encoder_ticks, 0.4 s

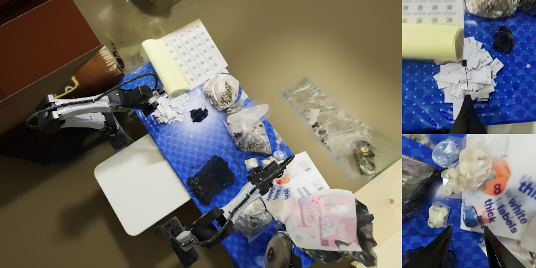R joints 5 117 87 -41 2 8, 461 -279 63, 33 -1 -94, -7 -100 -1, 56. L joints -12 56 30 -32 -5 -9, 246 269 91, 54 -4 -84, -4 -100 2, 0. Camera 185 -204 1256, 13 20 -97, 83 -56 0
2102,3381,3038,1585,2075,2144,56,1906,2685,2393,1686,1997,1946,0

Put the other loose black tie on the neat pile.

2102,3381,3038,1584,2075,2144,56,1655,2865,2479,1722,2039,2065,0
